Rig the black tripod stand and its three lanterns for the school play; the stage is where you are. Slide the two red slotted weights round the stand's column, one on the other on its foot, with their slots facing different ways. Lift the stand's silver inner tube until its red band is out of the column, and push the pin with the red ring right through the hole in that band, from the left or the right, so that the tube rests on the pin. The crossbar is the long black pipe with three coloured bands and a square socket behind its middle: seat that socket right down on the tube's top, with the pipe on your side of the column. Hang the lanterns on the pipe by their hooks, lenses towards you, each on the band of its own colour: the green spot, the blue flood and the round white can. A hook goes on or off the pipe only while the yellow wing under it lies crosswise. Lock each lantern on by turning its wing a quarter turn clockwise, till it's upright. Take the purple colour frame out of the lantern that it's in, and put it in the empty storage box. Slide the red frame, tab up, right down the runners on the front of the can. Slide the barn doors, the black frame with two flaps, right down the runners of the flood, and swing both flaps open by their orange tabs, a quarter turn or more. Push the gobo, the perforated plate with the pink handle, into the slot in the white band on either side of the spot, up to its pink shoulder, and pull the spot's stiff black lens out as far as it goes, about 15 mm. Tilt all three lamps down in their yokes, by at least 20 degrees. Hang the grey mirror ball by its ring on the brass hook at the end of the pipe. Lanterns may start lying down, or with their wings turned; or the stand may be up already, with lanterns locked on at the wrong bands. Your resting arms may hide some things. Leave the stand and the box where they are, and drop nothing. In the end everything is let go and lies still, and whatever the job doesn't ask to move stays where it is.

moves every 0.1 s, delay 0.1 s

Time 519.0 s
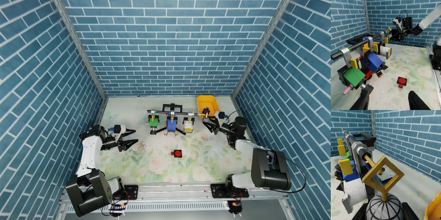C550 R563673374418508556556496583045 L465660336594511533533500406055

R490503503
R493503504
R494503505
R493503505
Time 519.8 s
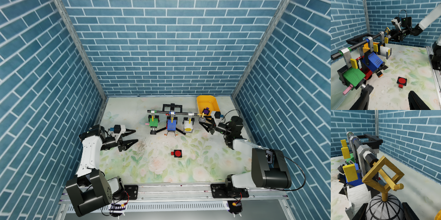C550 R558673374416508554554495584045 L465660336594511533533500406055

R501503504
R501503504
R501503504
R500503504
R501503504
R500502504
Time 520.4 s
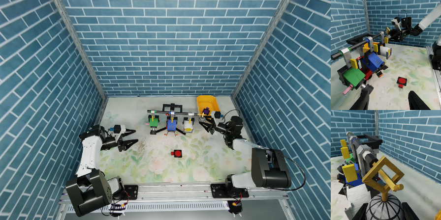C550 R558673374416508554554495584045 L465660336594511533533500406055

R500501503
R500501503
R500502503
R500502503
R500502503
R500502503
R500502503
R500501502
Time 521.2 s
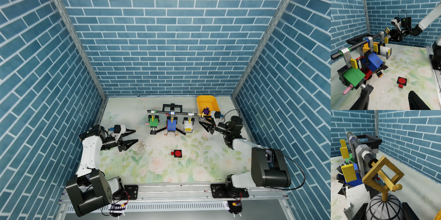C550 R558673374416508554554495584045 L465660336594511533533500406055

hold
hold
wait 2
R500502500500499501490
R499504500
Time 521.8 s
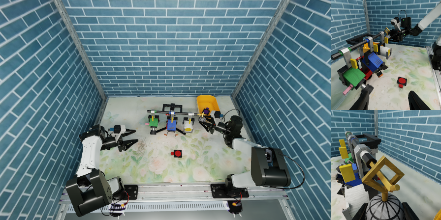C550 R558673375416508554554496584045 L465660336594511533533500406055

R499505500500499503490
R498505499500498503490
R498505497500498503490
R497507495500498503490
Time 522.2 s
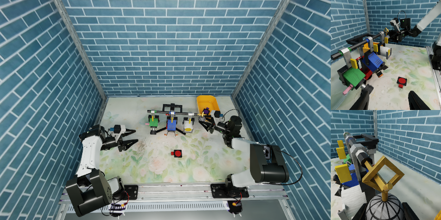C550 R558674376416507555554497584045 L465660336594511533533500406055

R497507494500498503490
R497509493499497504490
R497508493498498503490
R498508493498498502490
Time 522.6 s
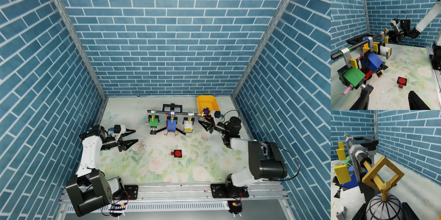C550 R557674377416503554554497584045 L465660336594511533533500406055

R499508493
R499508494
R499509493
R499509493497499500490
